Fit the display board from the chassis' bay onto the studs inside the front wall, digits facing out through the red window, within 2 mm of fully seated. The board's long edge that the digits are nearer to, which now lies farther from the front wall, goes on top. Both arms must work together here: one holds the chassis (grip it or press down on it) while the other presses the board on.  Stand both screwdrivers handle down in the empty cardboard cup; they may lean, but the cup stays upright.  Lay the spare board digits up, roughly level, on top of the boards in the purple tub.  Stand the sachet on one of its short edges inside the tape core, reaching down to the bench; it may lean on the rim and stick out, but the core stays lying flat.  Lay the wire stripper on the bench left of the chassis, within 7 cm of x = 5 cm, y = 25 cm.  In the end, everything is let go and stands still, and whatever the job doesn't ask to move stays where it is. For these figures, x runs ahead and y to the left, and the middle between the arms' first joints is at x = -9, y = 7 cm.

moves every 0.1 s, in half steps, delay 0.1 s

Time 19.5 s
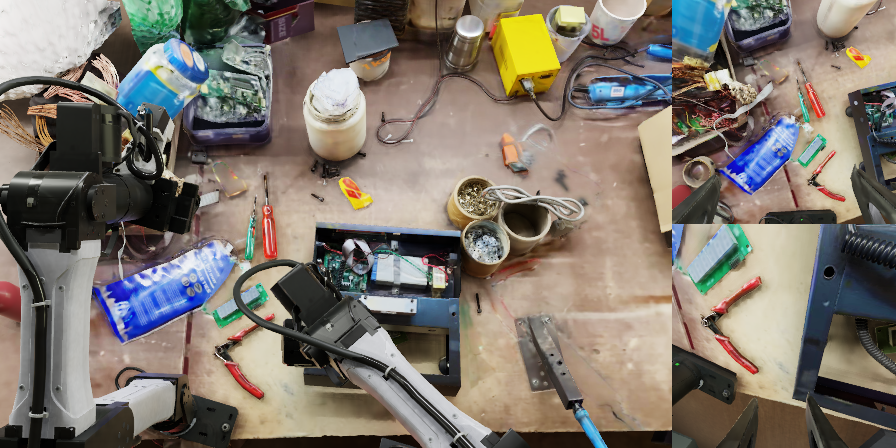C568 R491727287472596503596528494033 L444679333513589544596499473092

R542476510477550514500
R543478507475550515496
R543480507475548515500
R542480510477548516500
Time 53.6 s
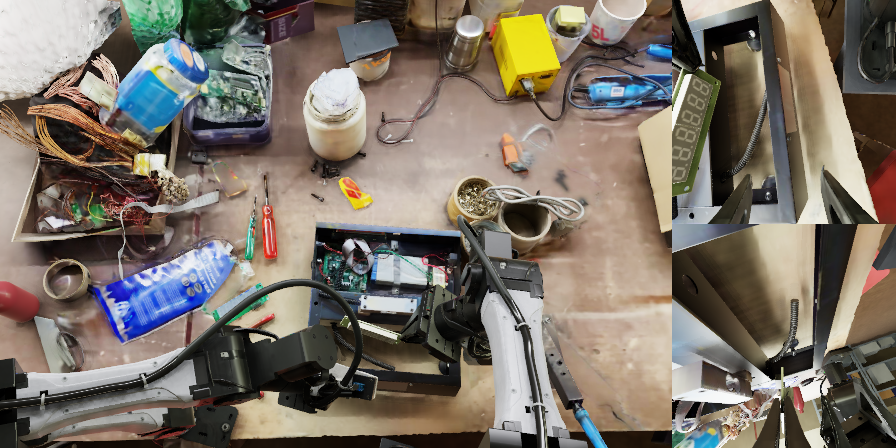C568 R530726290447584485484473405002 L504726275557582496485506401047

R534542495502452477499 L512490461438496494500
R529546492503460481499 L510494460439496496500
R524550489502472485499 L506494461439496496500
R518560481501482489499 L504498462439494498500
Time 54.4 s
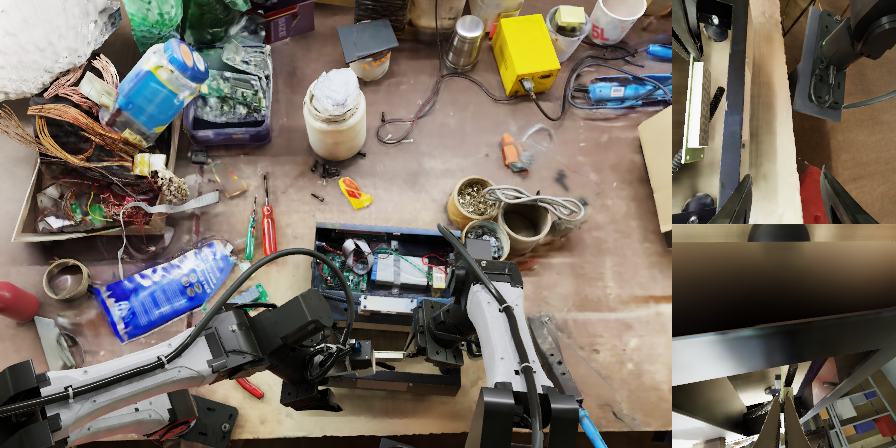C568 R532740286456587478501475403002 L504727269559573465496460409047

R510520489496496493499 L516506483474502497500
R509514494497496495499 L515508488481502497500
R509512495497496495499 L514510490485502498500
R509512494497496495499 L514510492487502497500
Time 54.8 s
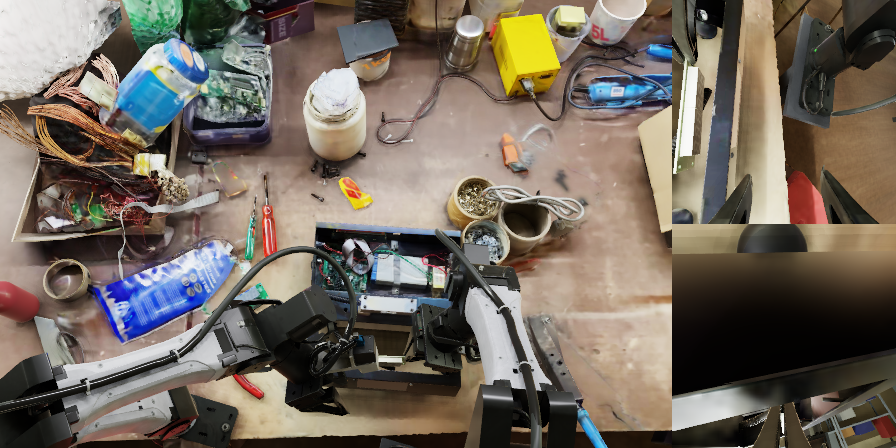C568 R532741285456587477501475403002 L506729268560569460496453412047

R511512495498496494499 L512512493487502499500
R511512495498496494499 L510512491487504499500
R509512495497496495499 L508506490489504499500
R509512495497496495499 L506502490491504498500
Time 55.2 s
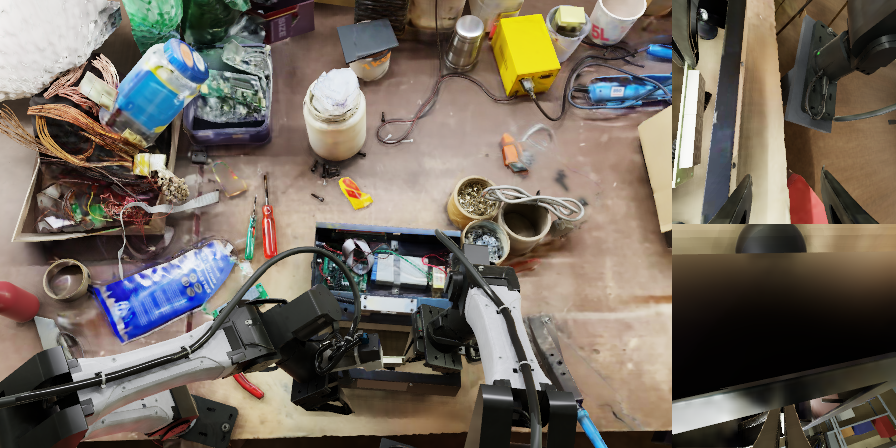C568 R532741285456587477501475403002 L508730268560569459497451413047

R510512497498496494499 L504500491491504498500
R512512497498496494499 L504500491491504498500
R511510495498496494499 L504500491493504498500
R511510495498498492499 L504498491493504498500
R512512497498498492499 L504498491493504498500
R510510497498498494499 L502498491493504498500
R509510495497498495499 L502498491493504498500
R509510495497498495499 L504498491493504498500
R510510497498498494499 L504498491493504498500
R512510497498498492499 L502498491493504498500
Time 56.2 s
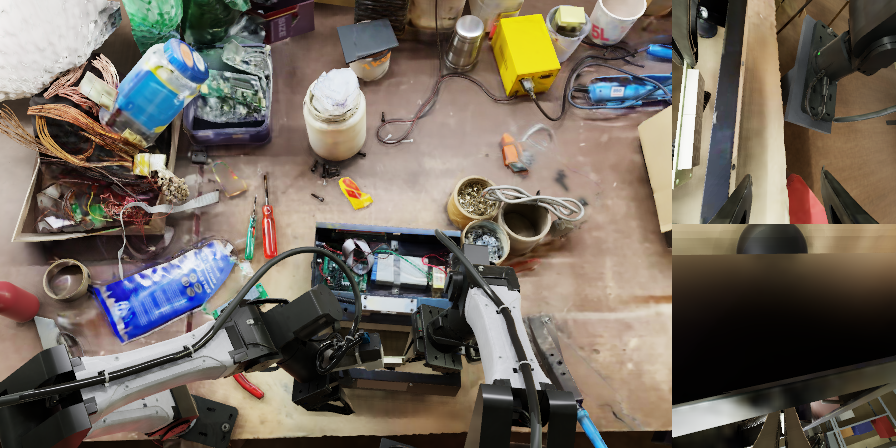C568 R532741285457587477501475403002 L508730268560569459498450413047

R512510497498498492499 L504498491493506498500
R512510497498498492499 L504498491493506498500
R510510497498498494499 L504498491493506498500
R509510495498498494499 L504498491493506496500
R509510495497498495499 L504498491495506495500
R509510495497498495499 L503496495495504497500
R510510497498498494499 L503498495
R510510497498498492499 L503498495
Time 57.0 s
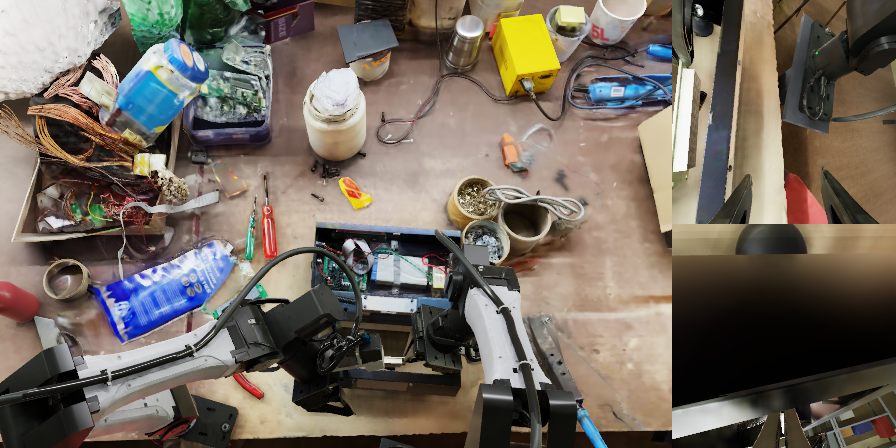C568 R532741285457587477501475403002 L508730268560568457497449414047

R512510497498498492499 L503498497
R512510497498498492499 L503498495
R510510497498498494499 L503498495
R510510497498498494499 L503498495
R510510497498498494499 L503498495
R513510494496496493499 L503498495
R515510494496496493499 L501498498
R515512496498496492499
R514512498498496492499
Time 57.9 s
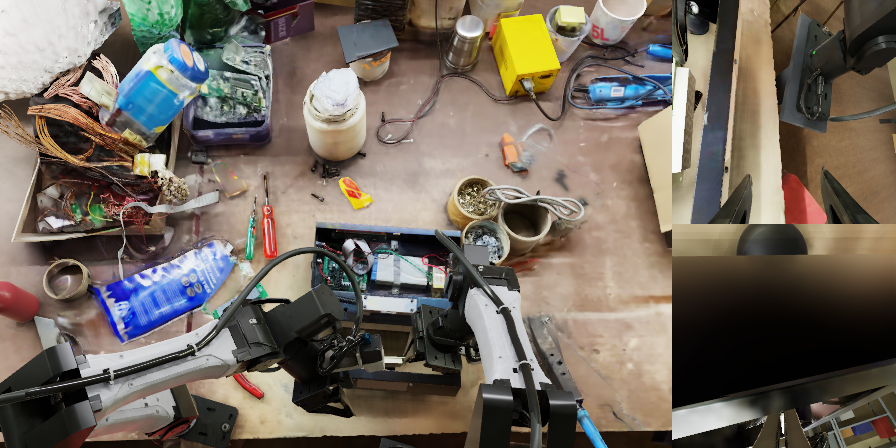C568 R532741285457587477502475403002 L508730267559567456496447415047

R514510496498496492499
R514510496498498492499
R512510497498498494499
R512510497497498495499
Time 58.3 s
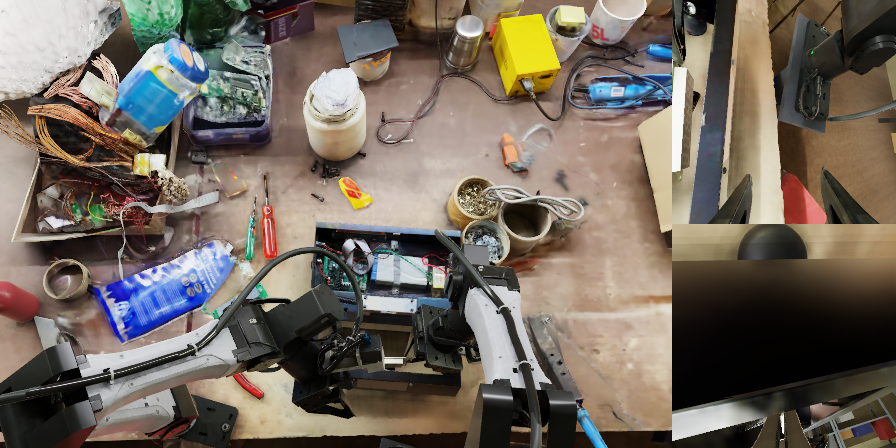C568 R532741285457587477502475403002 L508730267559567455495447415047

R512510497497498495499
R512510499498498494499
R512510499498498494499
R512510497498498492499
R512510497498498492499
R512510497497498495499
R512510497497496495499
R512510499498498494499
R512510499498498494499
R512510499498498494499
R512510499498498494499
R512510497498498494499
R512510497498498494499
R512510497498498494499
R512510497498498492499
R512510497496498493499
R512508497497498495499
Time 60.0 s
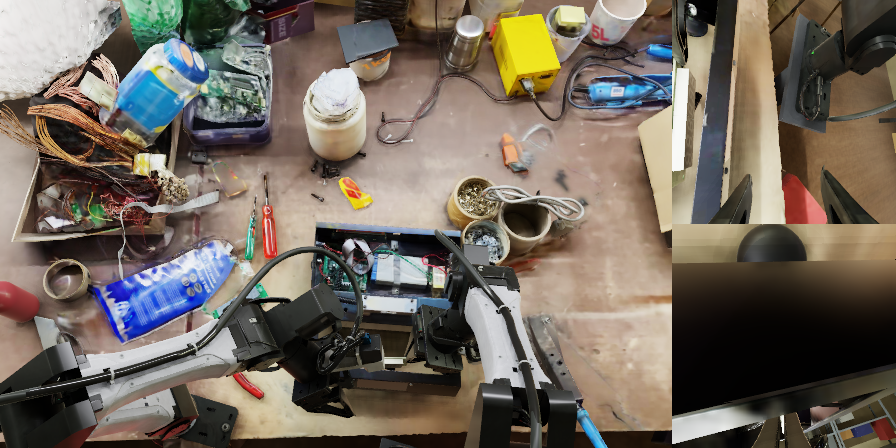C568 R532741285458588476502475403002 L508730267560567455495448415047

R510508497
R508506500
R508506500
R508506500
R508506500
R508506500
R508506500
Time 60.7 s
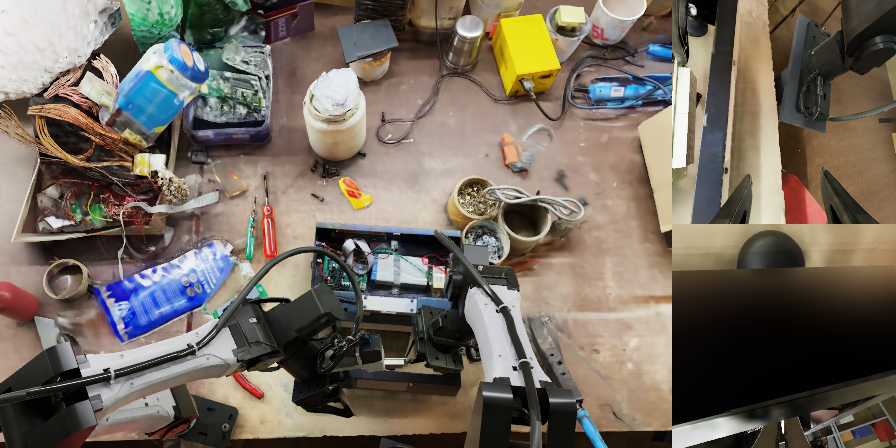C568 R533742285459588475502474403002 L508730267560567455495448415047

R506504500
hold
hold
hold
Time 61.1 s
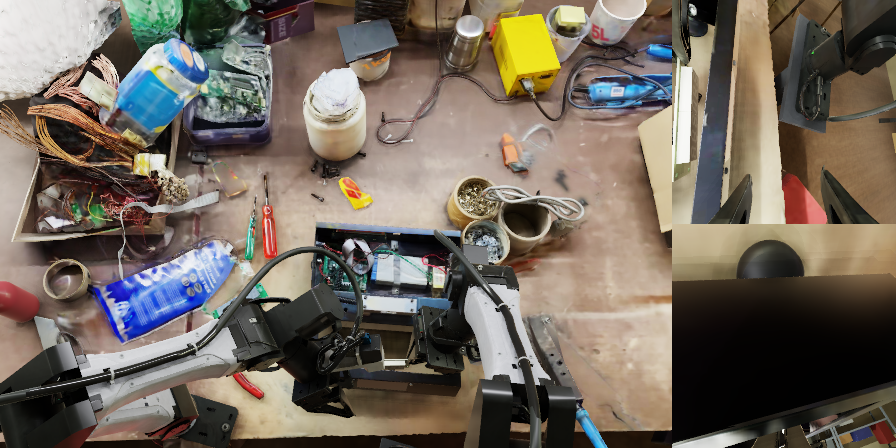C568 R533742284460588475503474404002 L508730267560567455495448415047

R501500496 L503500520
R500498492 L506500538
R499496488 L510496551501504498500
R500494485 L512490553504506493500
R500492485 L517492549506508490500
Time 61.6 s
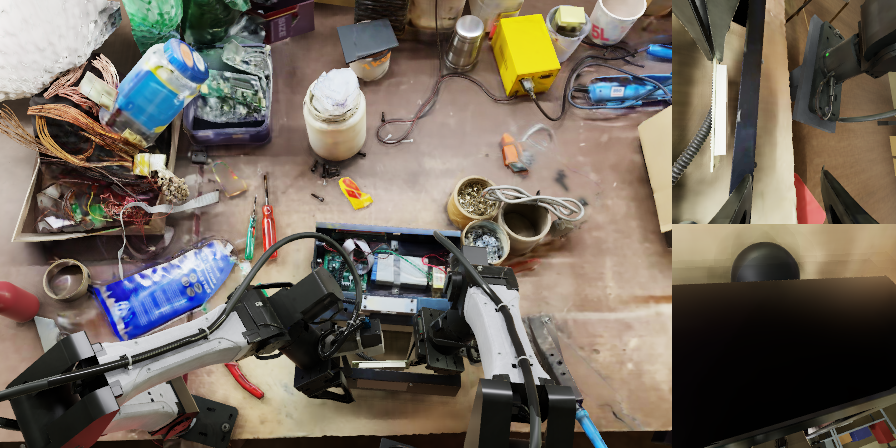C568 R533743283460588474503472404002 L508732276559568456499447416047

R498490486 L518498543504510491500
R498490486 L521508523504508493500
R500490485 L524516504502508493500
R500490485 L525518491503506495500
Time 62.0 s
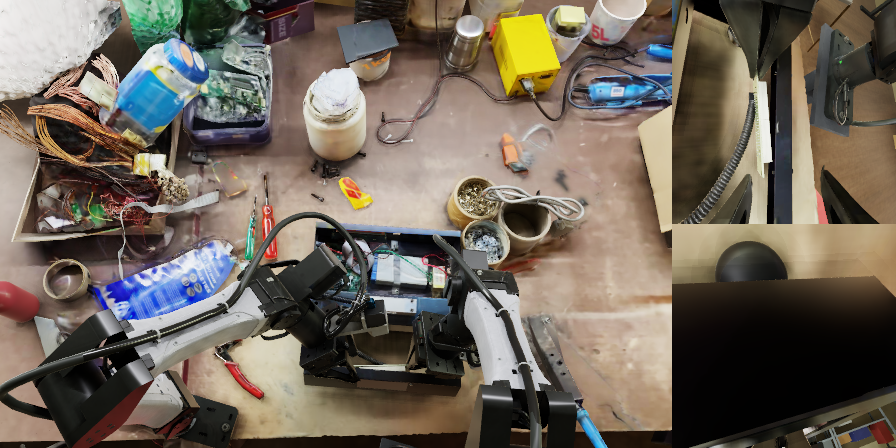C568 R533743282460588474503473404002 L512734281561566457495449414047

R500490485 L520524482
R499490488 L511518478
R499492490 L504524478495500505500
R499492490 L503526479496500507500
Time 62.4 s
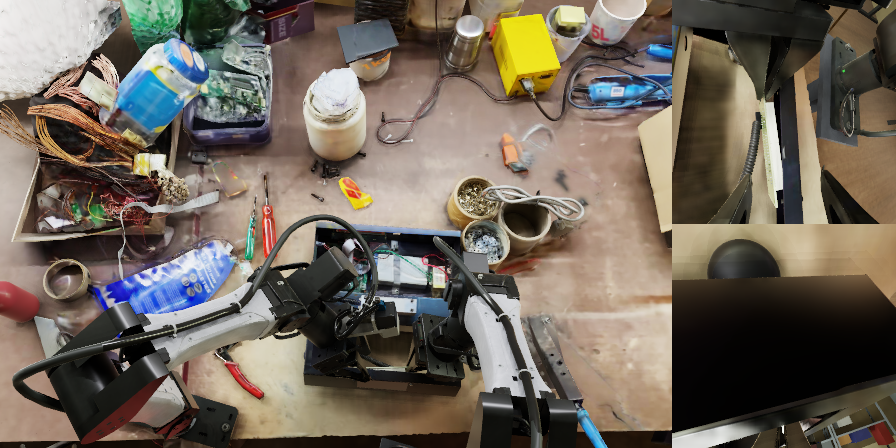C568 R533742281460588475503474404002 L516735281563565457492451413047

R499492490 L500530477494500510500
R499492490 L492528479494498510500
R499492490 L493526481496498509500
R499492490 L495528481496498509500
